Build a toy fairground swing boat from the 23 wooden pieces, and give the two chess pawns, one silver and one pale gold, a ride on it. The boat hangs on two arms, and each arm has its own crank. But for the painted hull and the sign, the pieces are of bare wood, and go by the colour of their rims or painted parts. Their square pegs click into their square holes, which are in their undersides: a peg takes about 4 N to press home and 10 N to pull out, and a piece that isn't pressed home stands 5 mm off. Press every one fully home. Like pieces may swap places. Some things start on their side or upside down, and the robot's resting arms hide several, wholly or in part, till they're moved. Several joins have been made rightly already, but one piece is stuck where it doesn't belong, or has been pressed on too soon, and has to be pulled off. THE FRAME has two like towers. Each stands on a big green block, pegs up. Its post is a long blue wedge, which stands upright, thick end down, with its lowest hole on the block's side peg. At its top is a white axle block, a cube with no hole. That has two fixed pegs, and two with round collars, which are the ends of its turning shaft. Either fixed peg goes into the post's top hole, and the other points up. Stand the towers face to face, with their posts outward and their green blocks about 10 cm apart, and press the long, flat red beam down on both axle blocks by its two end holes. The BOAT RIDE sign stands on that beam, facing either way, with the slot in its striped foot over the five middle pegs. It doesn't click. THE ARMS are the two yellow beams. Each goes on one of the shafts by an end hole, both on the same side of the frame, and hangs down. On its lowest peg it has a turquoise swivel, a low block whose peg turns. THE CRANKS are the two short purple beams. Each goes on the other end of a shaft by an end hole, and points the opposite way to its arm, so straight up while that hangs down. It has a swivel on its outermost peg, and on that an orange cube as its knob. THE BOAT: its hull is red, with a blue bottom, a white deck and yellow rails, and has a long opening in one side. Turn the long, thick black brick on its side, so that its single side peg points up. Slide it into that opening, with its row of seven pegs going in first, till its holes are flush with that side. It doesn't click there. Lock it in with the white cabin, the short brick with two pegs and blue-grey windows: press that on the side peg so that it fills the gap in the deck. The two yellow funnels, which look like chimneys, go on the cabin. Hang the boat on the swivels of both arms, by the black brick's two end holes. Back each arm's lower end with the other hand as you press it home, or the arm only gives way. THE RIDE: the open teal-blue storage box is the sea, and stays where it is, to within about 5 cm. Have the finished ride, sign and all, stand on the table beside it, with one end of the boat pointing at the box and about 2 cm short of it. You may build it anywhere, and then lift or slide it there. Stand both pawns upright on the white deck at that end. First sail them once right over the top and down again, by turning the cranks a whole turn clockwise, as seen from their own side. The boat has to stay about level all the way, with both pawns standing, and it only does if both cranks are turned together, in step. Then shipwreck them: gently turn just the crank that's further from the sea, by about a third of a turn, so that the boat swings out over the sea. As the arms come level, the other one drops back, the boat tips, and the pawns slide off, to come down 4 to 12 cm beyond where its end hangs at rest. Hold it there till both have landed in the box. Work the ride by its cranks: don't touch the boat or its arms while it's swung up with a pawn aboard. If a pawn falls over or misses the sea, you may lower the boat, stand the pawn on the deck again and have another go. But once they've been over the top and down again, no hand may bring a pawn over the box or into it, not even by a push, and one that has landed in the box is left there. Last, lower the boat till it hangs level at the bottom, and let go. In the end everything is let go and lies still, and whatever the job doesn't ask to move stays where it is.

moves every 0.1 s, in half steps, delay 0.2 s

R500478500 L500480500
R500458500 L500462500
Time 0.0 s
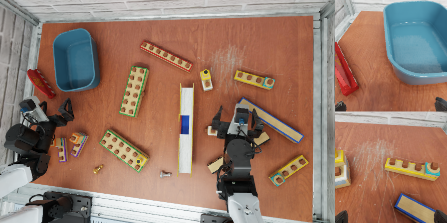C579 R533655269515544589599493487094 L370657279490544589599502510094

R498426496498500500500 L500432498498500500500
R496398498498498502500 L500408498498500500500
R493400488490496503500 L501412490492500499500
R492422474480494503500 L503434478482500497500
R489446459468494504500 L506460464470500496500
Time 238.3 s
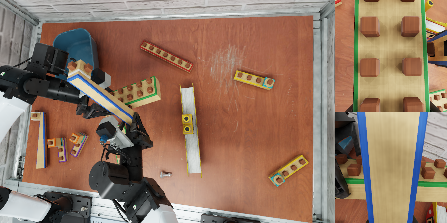C579 R454628262483539591594480527031 L438635272569571486518464409064

R494482506505500508490
R496490504
R498494502
R498494502
R498494500
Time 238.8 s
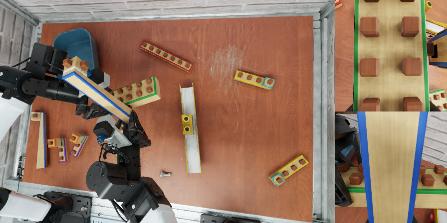C579 R453626263482536591595482526031 L438635272569571486518464408064

R498494502
R498494500
R498494500
R498494500
R498494500
R498494502
R498494500
R498496500
R500496500
R498496500
hold
hold
R500496502
R500496502
R500496504
R502496504
R502496504
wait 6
R500498502
R500500504
hold
hold
R498504502
R498504504
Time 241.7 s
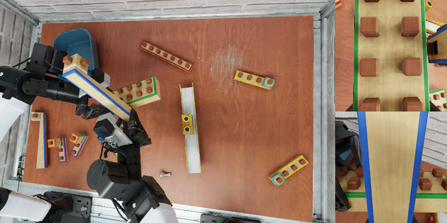C579 R454625264481535592595484526031 L438635271569571486518464408064

R498504504
R498506504
R498506502
R498508504498502498490 L502500498
R498508506 L504498494
R501506508 L502498494
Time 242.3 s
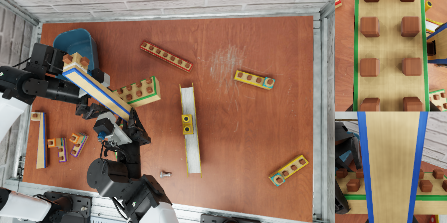C579 R453625265481535592595484526031 L438635271569571486518464408064

R503506508 L500496496
R502504506 L498496498
R502504502 L498496500
R502508502 L498496498
R502508502 L498496498
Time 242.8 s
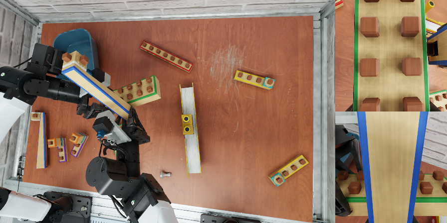C579 R453625266481535592595484526031 L438635272569571487519465408064

R502508502 L498496498
R502508502 L498496498
R502508502 L500496498
R502510500 L500496498
R504510500 L500496498
R504508500 L500496498
R504510500 L500494498
R504510500 L500494498
R504510500 L498494498
R504510500 L498496498
R504510500 L500496498
R504508500 L500494498
R504510500 L500496498
R504508500 L500496498
R504508500 L500494498
R504508500 L500494498
R504508500 L500494498
R504508500 L500496498
R504508500 L500494498
R504508500 L500494498
R504506500 L500494498
R502504500 L500494498
R504504500 L500494498
R502504500 L500494498
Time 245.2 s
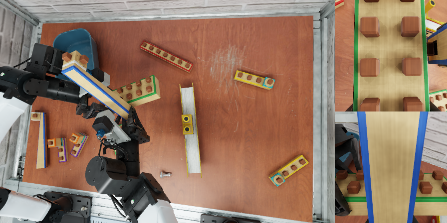C579 R453625266481536592595484526031 L438636272569571487519465408064

L502494498
L502494498
L502494498
L502494498
R503498492 L502494498
R505496486 L502496498
R507494482 L502496498
R507492478
R510490475
R514488475
R516488475 L504498502
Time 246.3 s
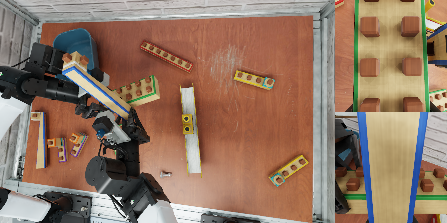C579 R453626265481536591595484526031 L438635272569572486519464408064

R517488477 L504498506
R515488477 L504500506
R511488477 L502500506
R509486477 L502502506
R507486480 L503502508
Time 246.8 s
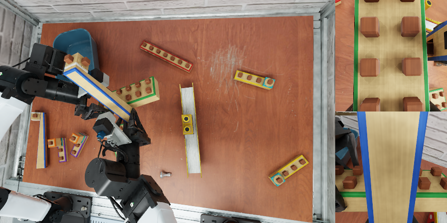C579 R454626265483537591595482525031 L438635271569571485518463409064

R505486480 L503502508
R505486480 L503502508
R505486480 L503502508
R505486480 L503502508
R503484480 L503502508
R503484480 L503502508
R501484484 L502502506
R501488488 L502502506
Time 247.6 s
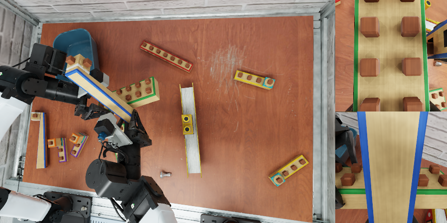C579 R454626264484537591595482524031 L438635271569571485518463409064

R501490488 L500502504
R501490488
R501490488
R501490488
R501490488
R499490490
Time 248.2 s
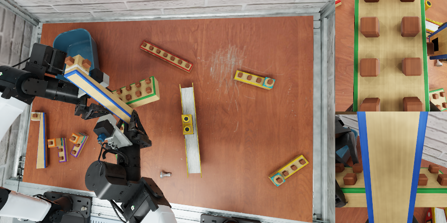C579 R455625263484537591595482524031 L438635271569571486518464409064

R500492496
hold
hold
hold
R498502502
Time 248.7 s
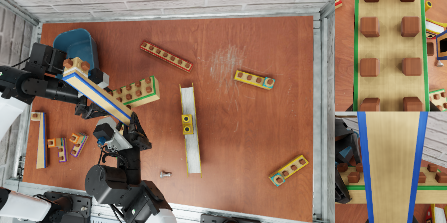C579 R455624262483536592595483525031 L438635272569571486518464408064

R494504504500498500490
R492504507
R493504508
R491506509
R489506511
R489506513
R489508515
R489508515
R487508515
R487508515
R487508515
R487506515
R487506513
R487506513
R487502511
